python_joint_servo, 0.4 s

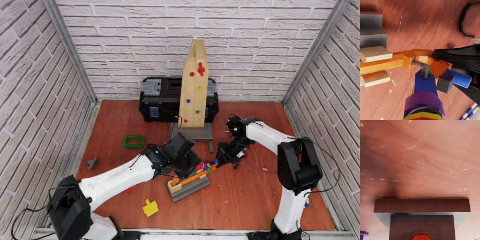R joints 18 112 80 -65 -36 78, 292 -109 74, -27 54 -80, -89 -45 0, 16. L joints -49 83 63 -31 8 -88, 241 -5 167, 31 -57 -77, 49 -60 64, 43. Camera -116 65 887, 63 -1 -78, 1 -100 1
right.servo_j([0.314, 1.952, 1.404, -1.138, -0.629, 1.365])
right.gripper.move(0.016)
left.servo_j([-0.847, 1.449, 1.104, -0.540, 0.134, -1.540])
left.gripper.move(0.043)

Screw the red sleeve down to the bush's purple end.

right.servo_j([0.309, 1.952, 1.405, -1.134, -0.625, 1.367])
right.gripper.move(0.000)
left.servo_j([-0.845, 1.451, 1.128, -0.568, 0.150, -1.854])
left.gripper.move(0.033)
